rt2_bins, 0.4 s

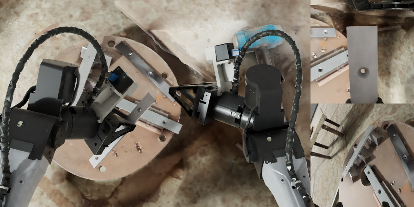R 344 -48 204, 43 82 -39, 34 -55 -76, 38. L 277 55 217, 16 -68 -71, -76 -54 36, 22. Camera 87 0 1049, 27 0 -96, 0 -100 0

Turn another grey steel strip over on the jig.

0 144 139 126 80 127 141 149 129 144 115 174 119 88 255
